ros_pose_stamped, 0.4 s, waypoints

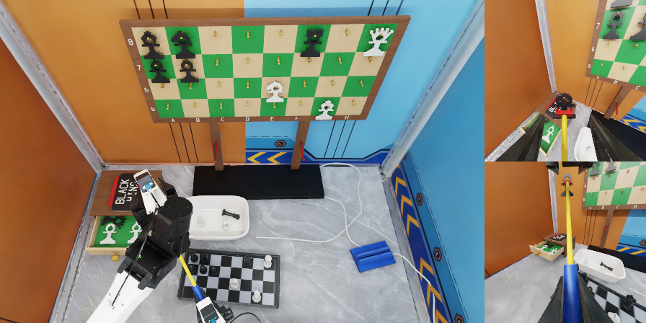R 204 103 231, 85 52 -1, 52 -85 1, 18. L 406 225 427, 83 52 -18, 53 -85 -2, 63. Camera 4 -18 1129, 57 1 -82, 1 -100 -1
right_pose: {position: {x: 0.2041, y: 0.1028, z: 0.2306}, orientation: {x: -0.685, y: -0.195, z: -0.677, w: 0.188}}
right_gripper: {position: 0.0181}
left_pose: {position: {x: 0.4062, y: 0.2246, z: 0.4268}, orientation: {x: -0.740, y: -0.207, z: -0.613, w: 0.182}}
left_gripper: {position: 0.0635}

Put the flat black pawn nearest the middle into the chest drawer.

right_pose: {position: {x: 0.2031, y: 0.1007, z: 0.2259}, orientation: {x: -0.687, y: -0.198, z: -0.675, w: 0.182}}
right_gripper: {position: 0.0000}
left_pose: {position: {x: 0.4336, y: 0.2444, z: 0.4233}, orientation: {x: -0.741, y: -0.207, z: -0.613, w: 0.178}}
left_gripper: {position: 0.0549}
